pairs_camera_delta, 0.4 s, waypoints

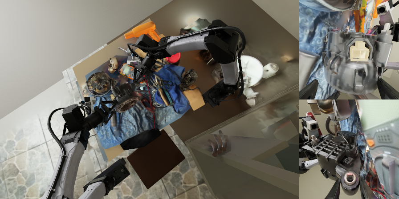R -67 -97 732, -55 80 22, 39 2 92, 30. L -178 42 690, 62 -46 64, 36 -57 -74, 91. Camera 780, 0 -20 -98

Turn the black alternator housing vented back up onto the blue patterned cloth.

R: position x=+14 y=+26 z=-46 rotation rx=+10.6 ry=-10.0 rz=+3.5 grip=-30 | L: position x=+26 y=+13 z=-3 rotation rx=+8.8 ry=-4.1 rz=+12.8 grip=-8
